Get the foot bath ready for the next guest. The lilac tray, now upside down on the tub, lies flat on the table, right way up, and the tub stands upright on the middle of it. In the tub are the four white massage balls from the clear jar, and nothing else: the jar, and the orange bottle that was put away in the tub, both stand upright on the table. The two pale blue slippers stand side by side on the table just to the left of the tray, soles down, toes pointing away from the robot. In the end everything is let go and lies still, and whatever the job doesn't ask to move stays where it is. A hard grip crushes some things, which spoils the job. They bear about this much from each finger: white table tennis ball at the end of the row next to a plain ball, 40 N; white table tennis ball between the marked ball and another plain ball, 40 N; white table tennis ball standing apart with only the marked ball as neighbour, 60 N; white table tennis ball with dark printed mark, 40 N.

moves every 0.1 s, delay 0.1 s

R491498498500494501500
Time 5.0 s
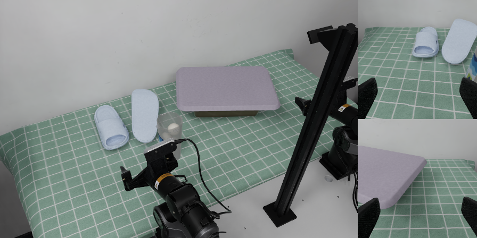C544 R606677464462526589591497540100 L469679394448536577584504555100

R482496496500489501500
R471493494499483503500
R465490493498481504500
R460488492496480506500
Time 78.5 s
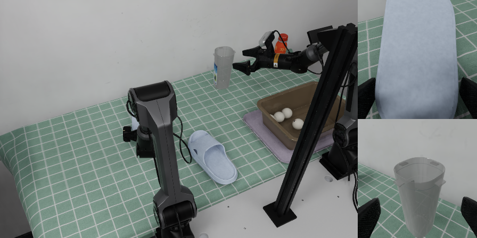C544 R554678521416525548550500587099 L466710458487551585599509510099

L499500506
L499499504
L500499503
L500499503
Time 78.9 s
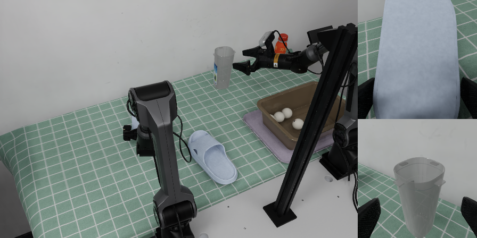C544 R554678521416525548550500587099 L466711458487552585599509510099

L500499503500500499460
L500499503500500499460
L500499502500500499460
L500499501500500500460
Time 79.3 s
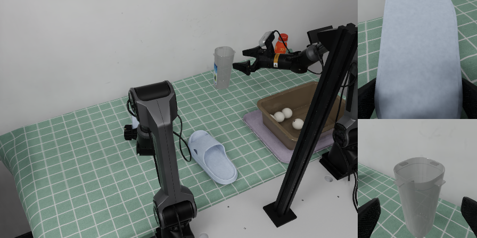C544 R554678521416525548550500587099 L466710459487552584599508510090

L500499500500501500460
L501492500
L501485501
L501474500
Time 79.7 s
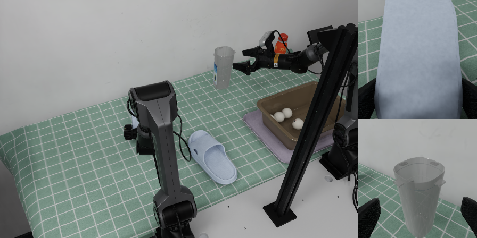C544 R554678521416525548550500587099 L466710459487553584599508510090

L500464501
L500454503503500501490
L499448503503500501490
L499462502
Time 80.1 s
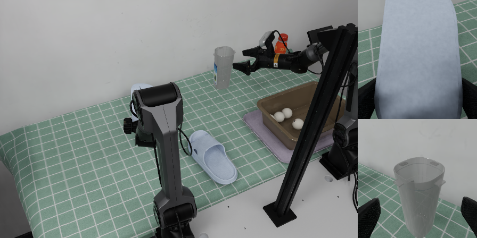C544 R554678521416525548550500587099 L467699459487554583599508510090

L499477502
L499489501
L498492501
L498491502503500501490
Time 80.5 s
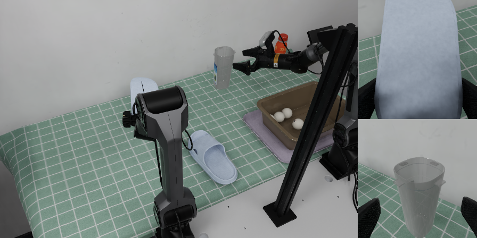C544 R554678521416525548550500587099 L467696459488554583599508510090

L498490502503500501490
L499491502
L499494502
L499496501
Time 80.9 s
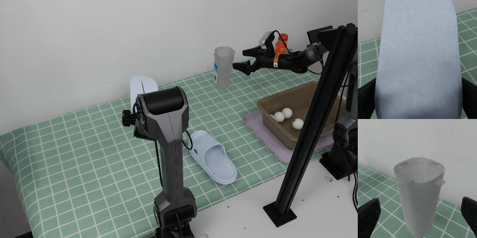C544 R554678521416525548550500587099 L467694459487553584599508510090

L500498501
hold
hold
hold
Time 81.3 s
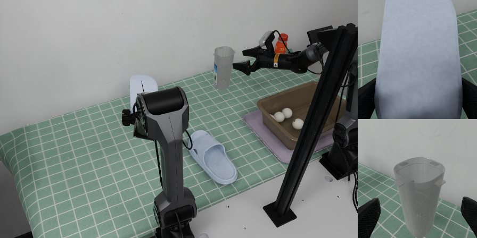C544 R554678521416525548550500587099 L466693459487552584599508510090

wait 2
R497497494500503497500 L512495495501499494490
R495494487501507494500 L524490489501497488490
R493492481502509491500 L534487484501496483490
R493491477502510489500 L539490480499495480490
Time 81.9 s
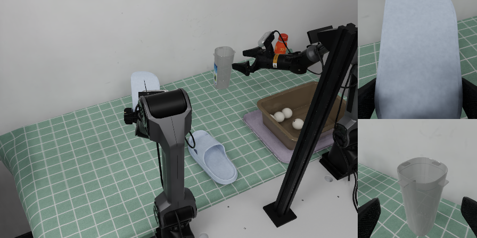C544 R552676518420528553554496584099 L472688458490550586599500512090

R496493481502508490500 L531496482498495483490
R497494478501508489500 L530496481498495482490
R497494473500507488500 L532495480499495480490
R498496477500506489500 L526498483499495483490
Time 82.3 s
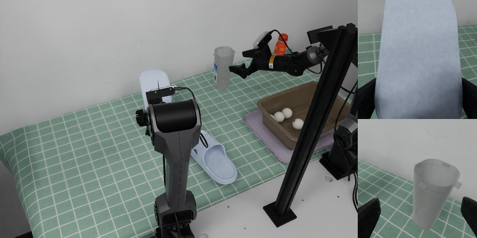C544 R550674510429536560560488579099 L483683453496549587597480515090

R496495472498503489500 L527497483499495482490
R495494467497501488500 L529494481500495479490
R497496475498501491500 L522498484499496483490
R494495472497498491500 L521497484499497483490
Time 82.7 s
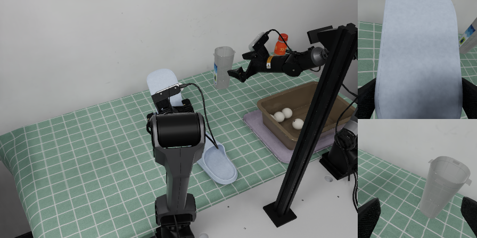C544 R548671500434544561560482578099 L493679449502547588590461518090

R492494467495496491500 L523496483499497481490
R494494473495496493500 L519498485499497484490
R491489471495493494500 L520498484499498484490
R489486467494491495500 L521497483499498482490
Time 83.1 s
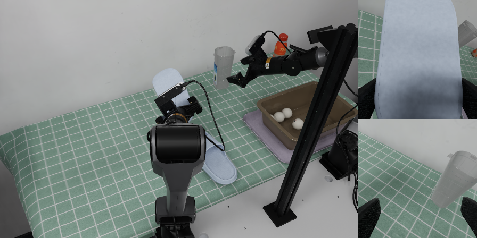C544 R546671491436553556555481581099 L499675445508543590582445519090

R491487473495492496500 L517498485499498485490
R491486470493490497500 L518497484499497483490
R491484467491487498500 L520495483500497480490
R490482462490484499500 L521494480500498477490
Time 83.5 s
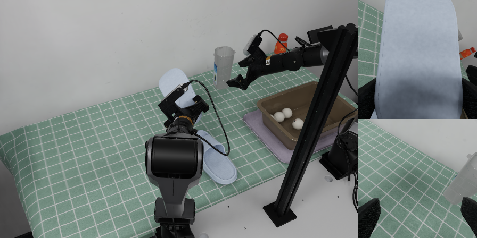C544 R544668481434560545546486588099 L506671441515538591569430518090

R490481460489483501500 L521493480500498475490
R492482463489483502500 L521491480500499475490
R493482465489483503500 L520490481500499475490
R494483468490483504500 L518490482500500475490
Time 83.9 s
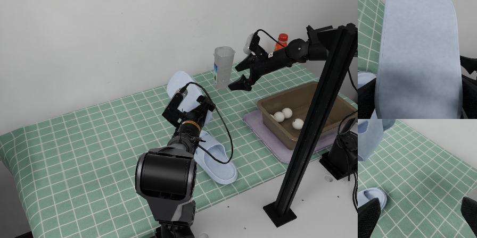C544 R541663469427564524529497596099 L513667435523531592546413518090

R495484470490483505500 L516490482500500475490
R495485472490483507500 L515490483500501475490
R495484473490483508500 L514490483499501475490
R495485475491484509500 L514490483499501475490
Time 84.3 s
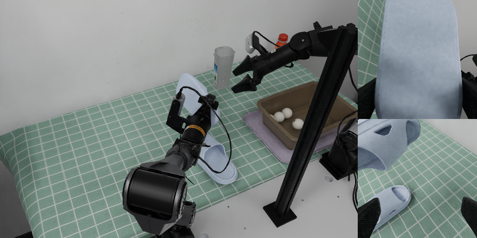C544 R540660461422562507515508599099 L518662430530522593523404516090

R494487476491484509500 L513491484498502476490
R494489478490484509500 L511491485498502476490
R495489479490483509500 L511491486498503476490
R497491484493488507500 L507495490498502484490
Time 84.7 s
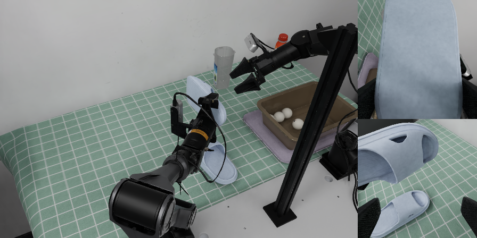C544 R539657454416553486496520598099 L523657425537511592492402516090

R497490487494489508500 L506496491498502485490
R497490488494490508500 L506497491498502486490
R497491488494490508500 L507497491498503486490
R499493490496492505500 L504499494498502491490
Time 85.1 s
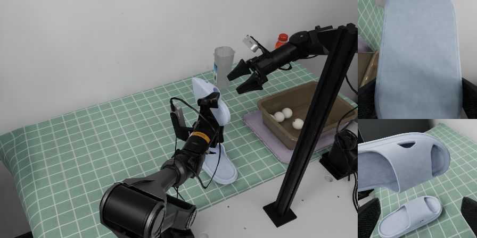C544 R538656451414545475486525596099 L525654422541505591475405516090

R499494492496493505500 L503500495498502492490
R500494492496493505500 L504500495497502493490
R499493492495493506500 L506500494497503492490
R499492491495493507500 L506499494498503492490
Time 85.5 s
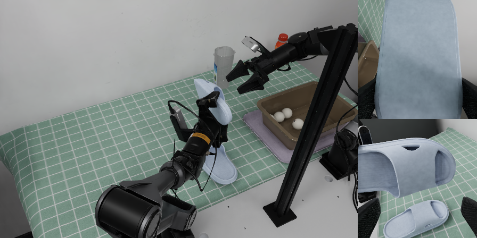C544 R537655450414541470480527594099 L526652421543502590466408518090

R500493492495493506500 L505500495498502491490
R500495493497494504500 L503501496498501494490
R501496494497496503500 L501503498498501497490
R501496495498497502500 L500505499
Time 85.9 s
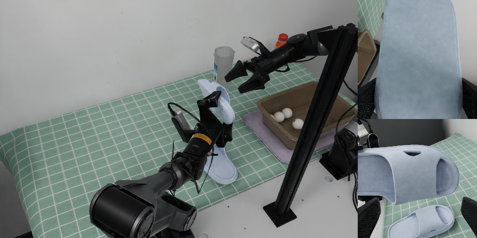C544 R537654449413536466475528593099 L527650420544499590458411519090

R501497496498497501500 L501506499
R502498496498497501500 L501507499
R501498496 L500507499
R500498498 L500506500
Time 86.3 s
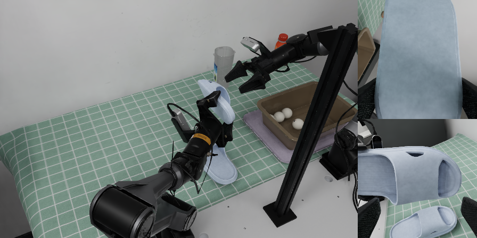C544 R537653448414535463473530592099 L527650419545499589458412520090

L500505500
L501503500
L500503500
hold
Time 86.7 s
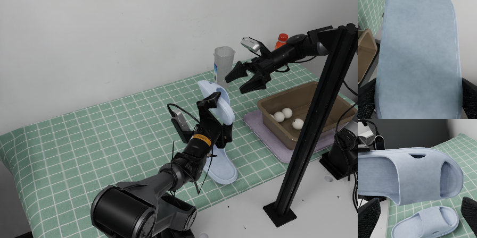C544 R537653448414535463472530591099 L527651419545499589459411520090

hold
hold
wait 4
R490503497
R480506494499500499500
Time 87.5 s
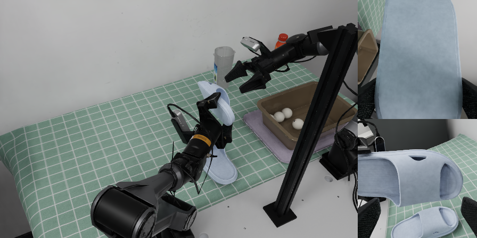C544 R537653448414534463472530591099 L527651419545500589459411521090

R482506496
R482506497
R482506496
R482507496
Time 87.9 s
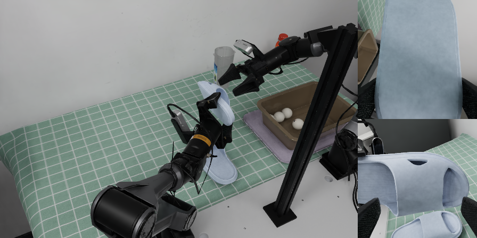C544 R530655446414534461472531591099 L527651419545500589459411521090

R486506497
R489505499
R490504498
R490504498
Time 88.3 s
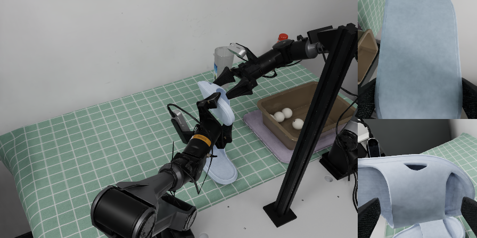C544 R526656444414535462472532591099 L527651419545500589459411521090

R491504498
R491504498
R491504498
R492503499
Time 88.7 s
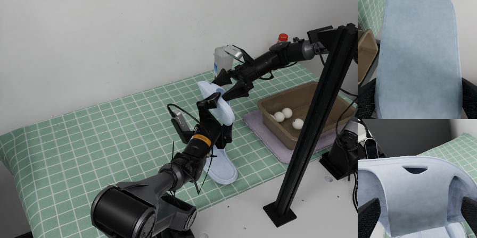C544 R524657443414535462472532591099 L527651419545500589459411521090

R495502500501501500460
R497502501501501500460
R498502501501501499460
R499502502501502499460
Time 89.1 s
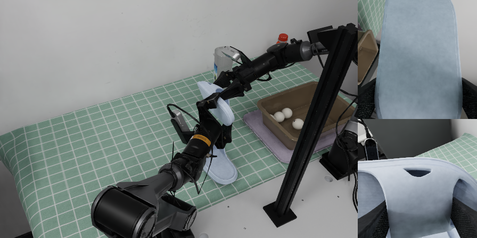C544 R523658442414534461471532591066 L527651419545500589459411521090

R499502502501502499460
R499502502501502499460
R499501502501502499460
R500501502
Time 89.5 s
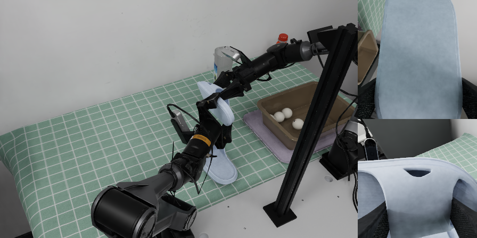C544 R523658442414534461472531591065 L527651419545500590459411521090

hold
hold
hold
hold
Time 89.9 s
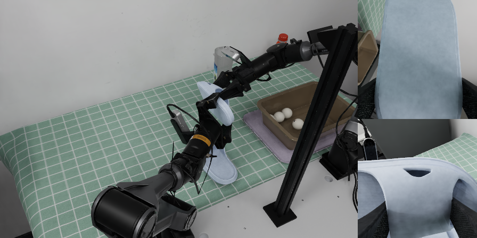C544 R522658442414535462472531591065 L527651419544500590459411521090

hold
hold
L501500500500500501514
R500500500 L501500500500500501511
